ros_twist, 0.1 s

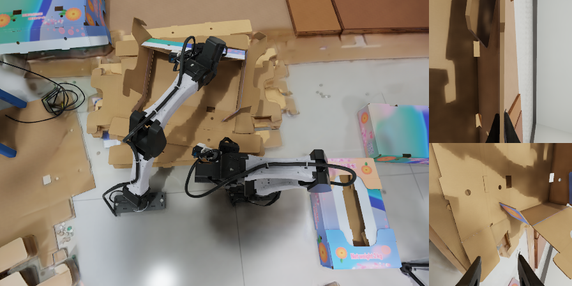R 150 -118 208, 80 -8 -60, 57 -22 79, 39. L 516 -38 283, 89 18 -43, 45 -11 89, 3. Camera -151 -29 1017, 36 -6 -93, -8 -100 3

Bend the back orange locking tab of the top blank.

right_twist: {linear: {x: -0.010, y: 0.028, z: -0.029}, angular: {x: -0.20, y: 0.00, z: 0.16}}
right_gripper: {position: 0.041}
left_twist: {linear: {x: 0.000, y: 0.000, z: 0.000}, angular: {x: 0.00, y: 0.00, z: 0.00}}
left_gripper: {position: 0.000}
